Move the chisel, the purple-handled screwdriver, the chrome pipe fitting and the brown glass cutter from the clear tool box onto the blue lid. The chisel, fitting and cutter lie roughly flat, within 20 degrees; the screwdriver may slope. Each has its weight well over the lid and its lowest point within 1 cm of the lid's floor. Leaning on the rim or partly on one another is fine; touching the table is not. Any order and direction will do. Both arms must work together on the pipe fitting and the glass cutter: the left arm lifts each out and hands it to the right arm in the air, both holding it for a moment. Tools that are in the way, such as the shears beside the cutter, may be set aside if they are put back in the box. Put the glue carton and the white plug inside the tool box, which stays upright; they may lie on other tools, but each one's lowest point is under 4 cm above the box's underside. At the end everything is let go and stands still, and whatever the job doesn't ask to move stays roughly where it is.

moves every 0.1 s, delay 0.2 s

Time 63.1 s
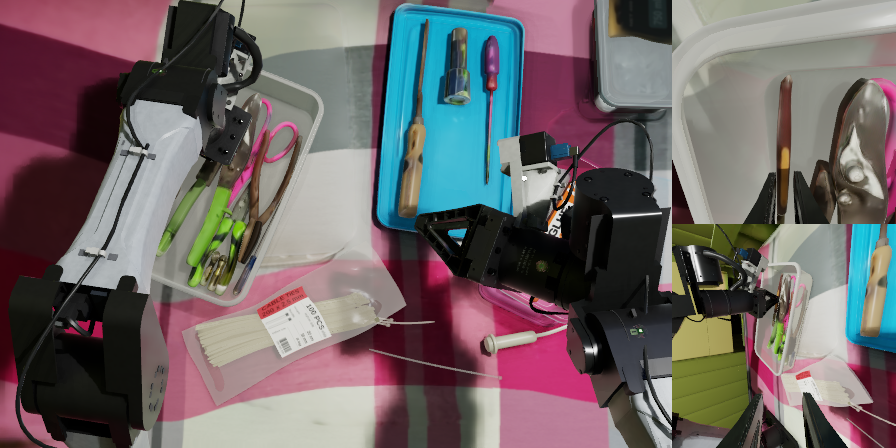C581 R522673275426555538558581495032 L459713313488598518589518458015

L509480517508500495500
L508480517508499495500
L508480517508499495500
L507482514506500496500
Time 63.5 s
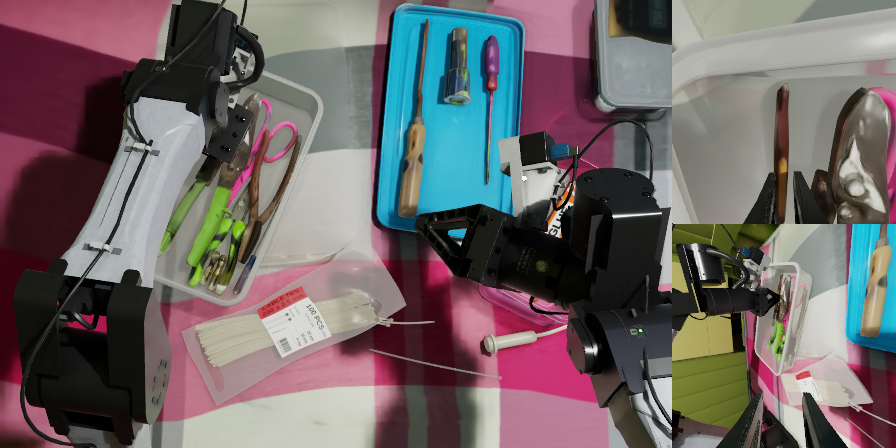C581 R522673275426555538558581495032 L460714314489598518589518458015

L506487508504500497500
L504491503502500498500
L502495500
L502495500
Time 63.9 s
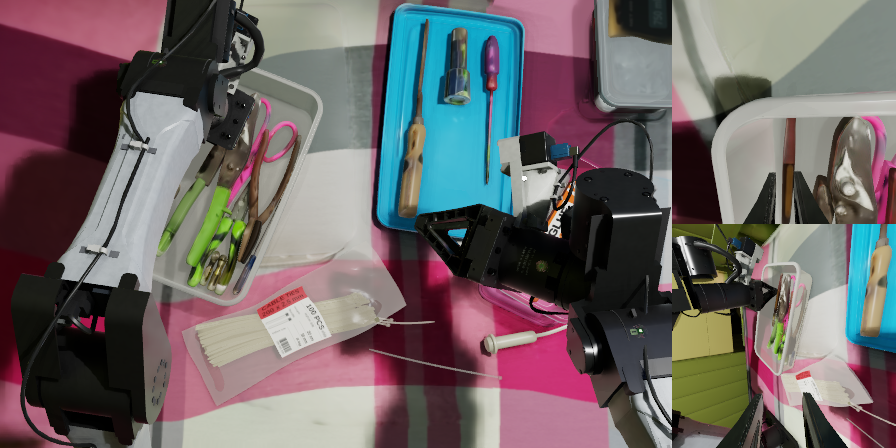C581 R522673275426555538558581495032 L461710317490597523589519459015

L502495500
L501495500
L500495500
L500495500
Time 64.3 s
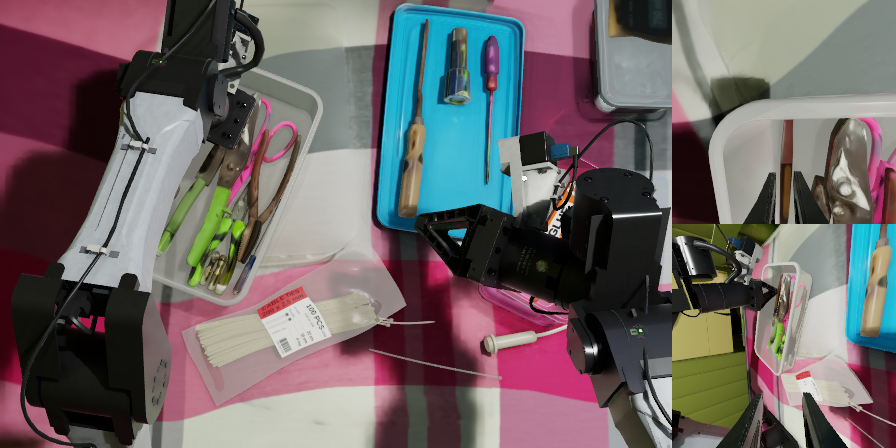C581 R522673275426555538558581495032 L461710317491597523590518459015

L500496500
L500496500
L499496500
L500496500
L500497501
L500498500
hold
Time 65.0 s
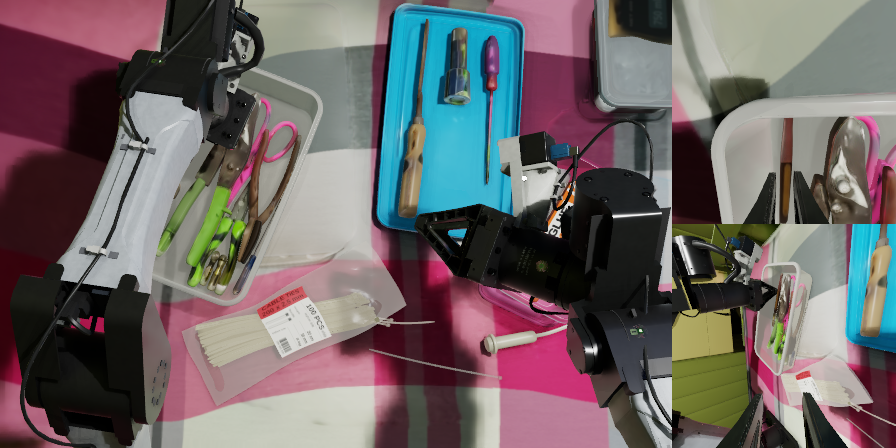C581 R522673275426555538558581495032 L461710317491597524590518460015

hold
hold
hold
hold
